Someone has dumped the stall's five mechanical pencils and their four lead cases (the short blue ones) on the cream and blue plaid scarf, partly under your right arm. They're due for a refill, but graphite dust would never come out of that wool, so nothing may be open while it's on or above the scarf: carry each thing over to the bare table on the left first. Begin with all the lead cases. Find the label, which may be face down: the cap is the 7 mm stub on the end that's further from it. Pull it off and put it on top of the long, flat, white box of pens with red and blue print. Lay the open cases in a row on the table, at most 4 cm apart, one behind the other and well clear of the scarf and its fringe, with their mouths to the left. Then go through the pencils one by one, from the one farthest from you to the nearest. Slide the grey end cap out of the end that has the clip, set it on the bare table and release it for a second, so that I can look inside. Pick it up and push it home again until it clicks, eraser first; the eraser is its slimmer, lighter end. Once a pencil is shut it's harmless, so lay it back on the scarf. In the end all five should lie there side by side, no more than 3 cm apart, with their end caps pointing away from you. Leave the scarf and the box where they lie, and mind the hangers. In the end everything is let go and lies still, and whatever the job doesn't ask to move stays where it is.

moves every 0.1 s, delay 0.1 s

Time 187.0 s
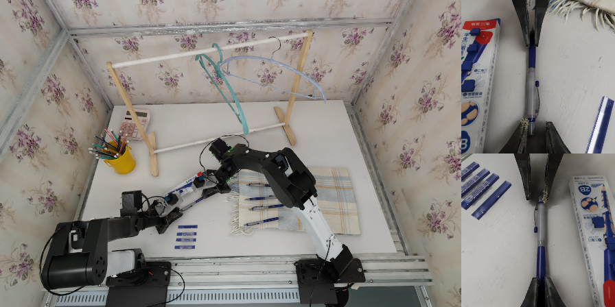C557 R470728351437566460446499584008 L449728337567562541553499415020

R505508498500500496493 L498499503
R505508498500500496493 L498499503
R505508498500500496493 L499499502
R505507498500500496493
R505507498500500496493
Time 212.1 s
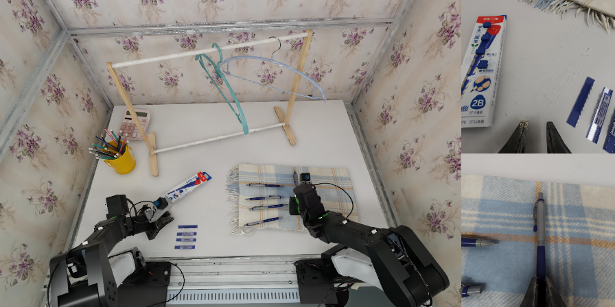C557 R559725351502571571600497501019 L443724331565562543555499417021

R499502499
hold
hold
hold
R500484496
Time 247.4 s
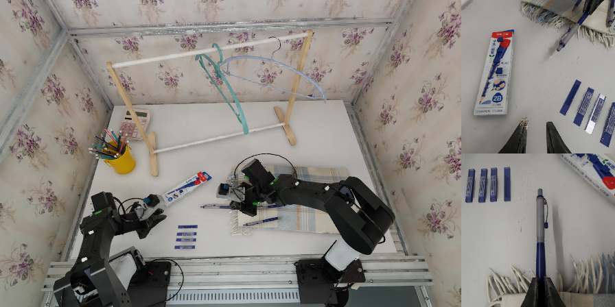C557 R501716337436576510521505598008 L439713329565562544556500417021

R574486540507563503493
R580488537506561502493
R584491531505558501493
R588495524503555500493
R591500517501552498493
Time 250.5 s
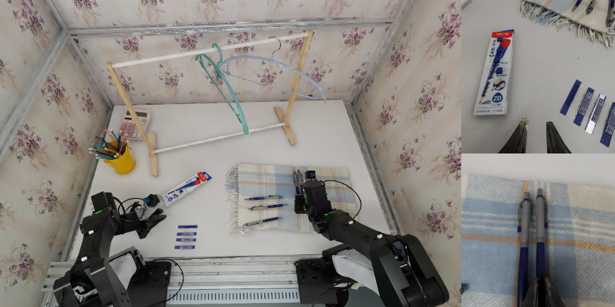C557 R563724352501573569600498501008 L439713329565562544556500417021

R502506495500500500509
R502507494499501500507
R503507493
R503506494
R502504496
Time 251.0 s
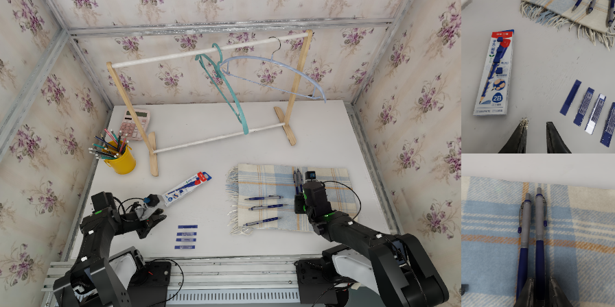C557 R563725351501572569600498501017 L439713329565562544556500417021

R501502498
R501486496
R501471494
R494460493494488499500
R487458492488475498500
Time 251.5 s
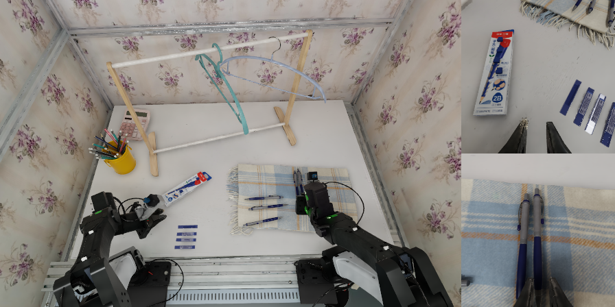C557 R563717351499570572600500501017 L439713329565562544556500417021

R481475487478459494500
R476490480472448490500
R467500476469439487500
R463499474471435487500
R456504475475433485500
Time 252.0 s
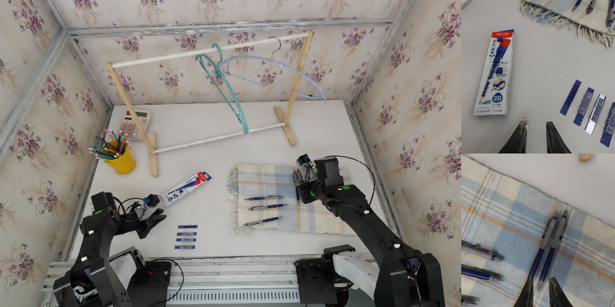C557 R557708352479588543586495551017 L439713329565562544556500417021

R450507477479432485500
R442518479482432483510
R441524482485434482510
R451522486490444484509
R463518490494453485500
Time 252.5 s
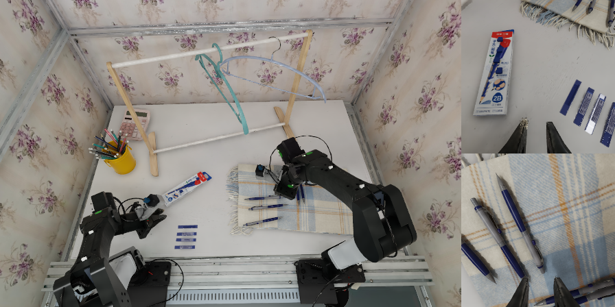C557 R533715350480598505520499598028 L439713329565562544556500417021

R484508492496470490500
R496502493496483493500
R505499492496492496500
R505499492495495497500
R503499492495496498500
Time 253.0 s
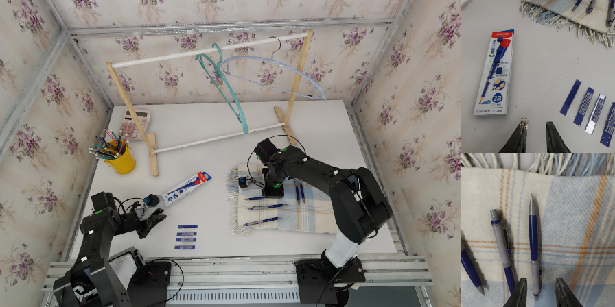C557 R528717350487599503497497600030 L439713329565562544556500417021

R503499492495497499500
R502500493495498499500
R501501494496499499500
R500501496497500500500
R499500498
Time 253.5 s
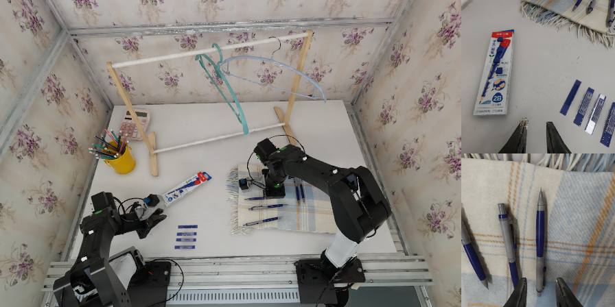C557 R529717348489599499494501600030 L439713329565562544556500417021

R498499499
hold
hold
hold
hold
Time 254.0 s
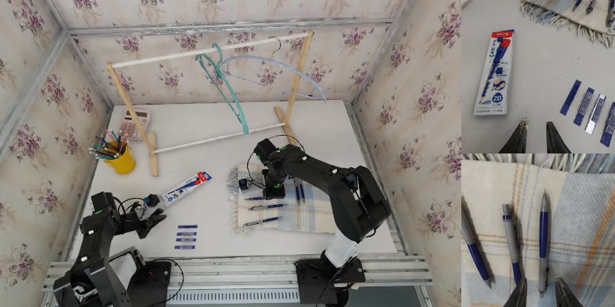C557 R529717348488599498494502600030 L439713329565562544556500417021

hold
R499503501
R497505501
R497505501
R496507500
R495508500
R495507499
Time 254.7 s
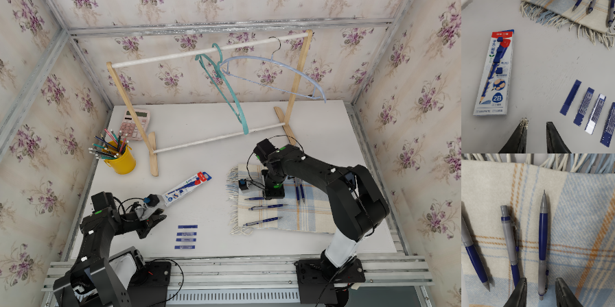C557 R528718348488599498494502600030 L439713329565562544556500417021

R495509498
R495510497500501501500
R496510497
R498511496
R499513495
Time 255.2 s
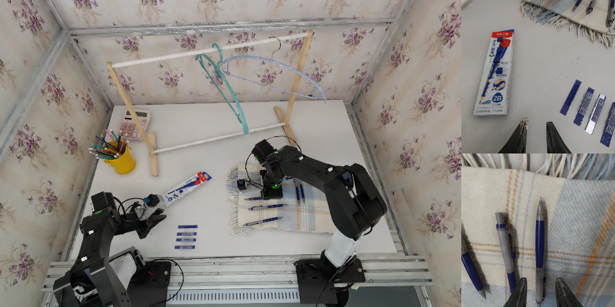C557 R527720349487599498494501600030 L439713329565562544556500417021

R499513495
R499514495
R499514495
R499514495
R500514495
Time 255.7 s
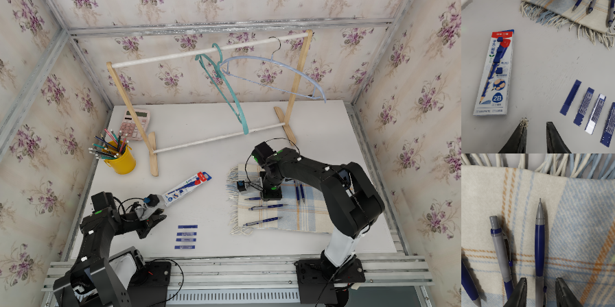C557 R527723349487599498494501600030 L439713329565562544556500417021

R499513496
R499513496
R500513495
R500513495
R500513495
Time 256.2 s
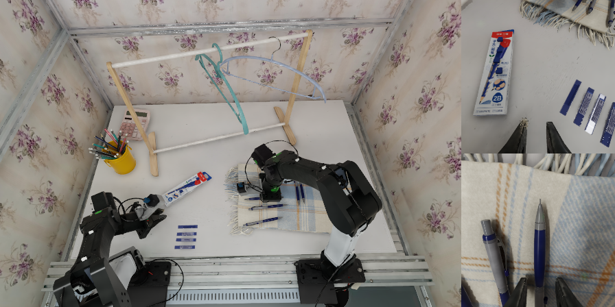C557 R527726349487599498494501600030 L439713329565562544556500417021

R500514495
R500515495
R500500500
R500500500500500500500
hold
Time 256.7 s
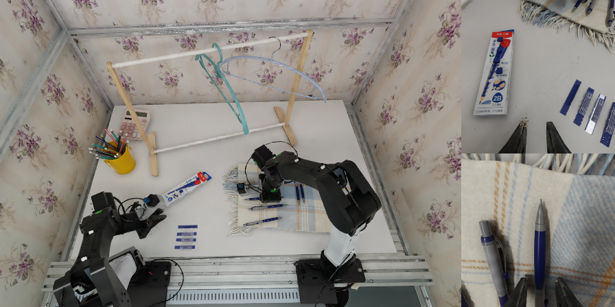C557 R526726349487599498494501600030 L439713329565562544556500417021

hold
hold
R500501500501500500471
R500501500500500500471
R500501500500500500489
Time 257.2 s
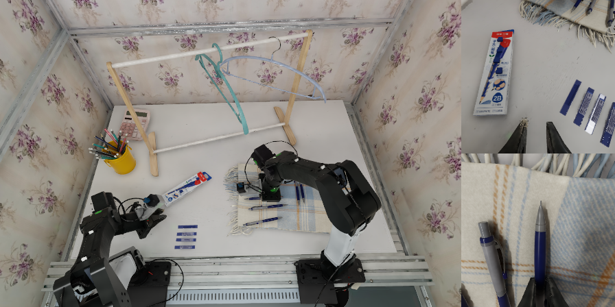C557 R526726349486599499494501600008 L439713329565562544556500417021

R501501499500500500494
R501501499500500500494
R501501499500500500494
R501493497
R501484496
R501475496
R500467496
R498470499
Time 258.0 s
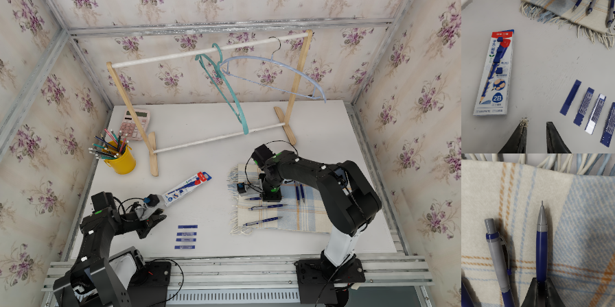C557 R527724348487599497494502600008 L439713329565562544556500417021

R498478499
R493482484501498500494
R488480469500497500494
R461480471501482500494
R440485479501470500494
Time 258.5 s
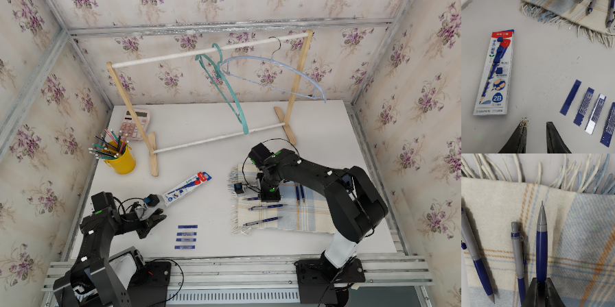C557 R522717342487599498488501599008 L439713329565562544556500417021

R425494494500458500494
R420501502500449500494
R434507506500443499494
R446510506500438498494
R459511506499438497494
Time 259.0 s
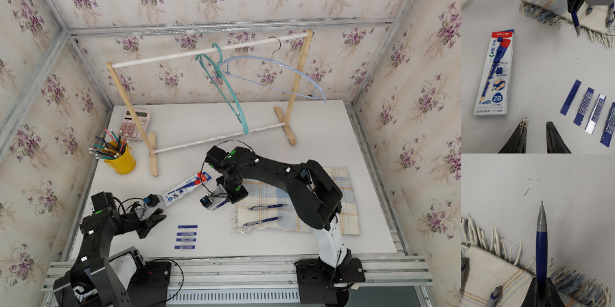C557 R489719345489599492433498574008 L439713329565562544556500417021

R465512506498439497494
R478516501498453497494
R489520496497467496494
R501518491497481495494
R503514492498489496494
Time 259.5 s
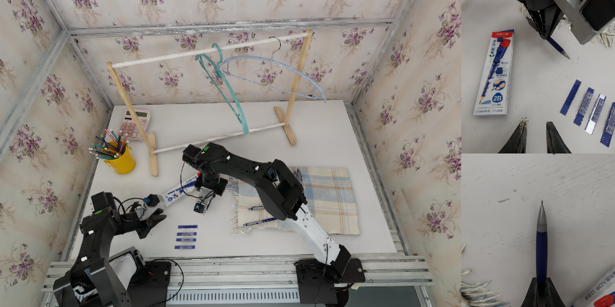C557 R478726350495599487405499531008 L439713329565562544556500417021

R503507493498493498494
R502503495499495498494
R502503495499497498494
R503503495499497498494
R503503495499498498494
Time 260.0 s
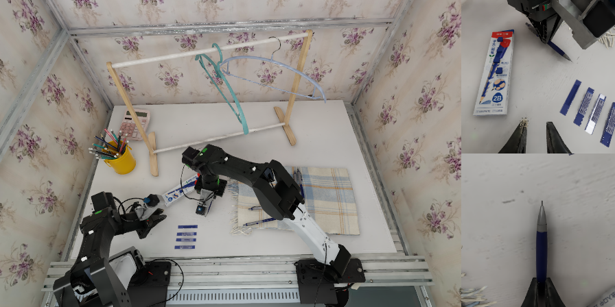C557 R478727349496599487404499528008 L439713329565562544556500417021

R502503495499498498494
R503503495499498498494
R503503495
R503503497
R503502498
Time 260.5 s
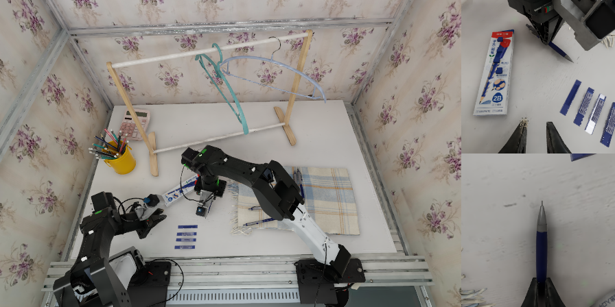C557 R478728348496599487403500525008 L439713329565562544556500417021

R503501499
R502500500
hold
hold
hold
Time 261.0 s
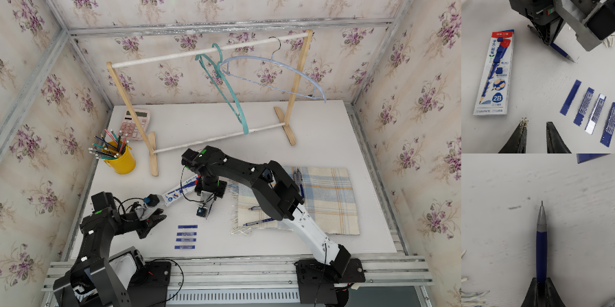C557 R478728348497599486403501525008 L439713329565562544556500417021

R500499501500500500516
R500499501500500500516
R500500501500500500512
hold
hold
hold
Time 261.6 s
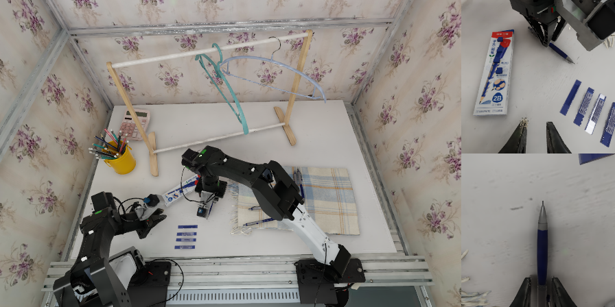C557 R479728348498599485403502525022 L439713329565562544556500417021

R499484501500509500500
R499468500500518501500
R497466498498540502505
R496468495497558504505
R494469493496572508500
R490470494498579511500
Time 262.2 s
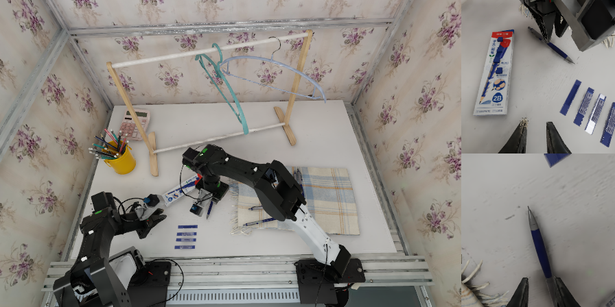C557 R481724345496599484423507563027 L439713329565562544556500417021

R483471498500583514500
R478473501502585516500
R475474501504586518500
R476474502507586518500
R477473505510587518500
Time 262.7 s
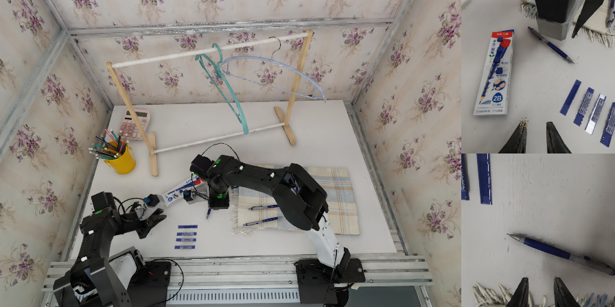C557 R482721339483599498508503600027 L439713329565562544556500417021

R478472508513587519500
R480475509517584522500
R484478508521581523500
R487481507527574523500
R488482508532567523500
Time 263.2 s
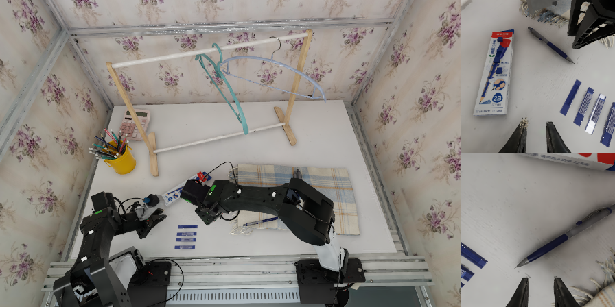C557 R478720334488594532583492556027 L439713329565562544556500417021

R491486508536561520500
R494493508538557516500
R496493508537552512500
R501489506537547509500
R507483508528534507500
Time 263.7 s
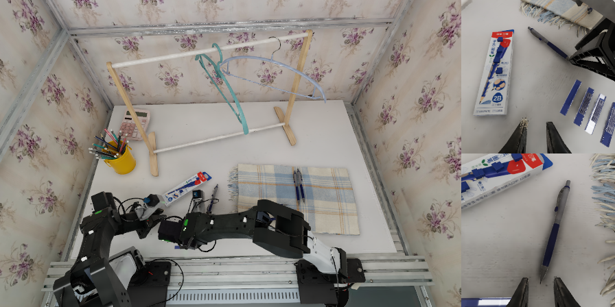C557 R471723331511574566599491493027 L439713329565562544556500417021

R512481510521521505500
R515479510514512503500
R507481510511506503500
R501484508508504504500
R499486508507502504500
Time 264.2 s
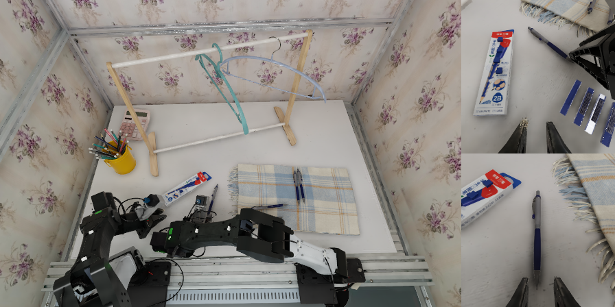C557 R475721332522565573597494476027 L439713329565562544556500417021

R498488506506501503500
R498491504504500502500
R498493503
R498494502
R498496500
